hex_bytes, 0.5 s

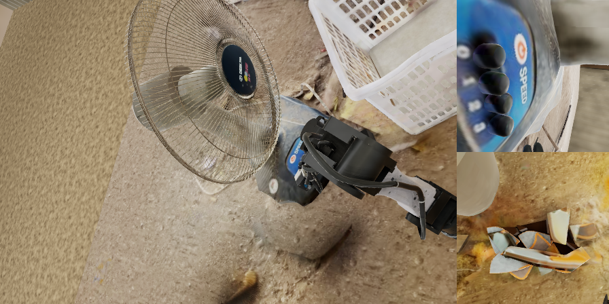R 210 748 215, 30 87 39, 78 1 -62, 92. L -644 974 564, -77 39 50, -29 -92 26, 0. Camera 1067, -63 66 42, 72 69 0

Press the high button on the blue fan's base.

8008008008008008000007E27768897F6803803FFF
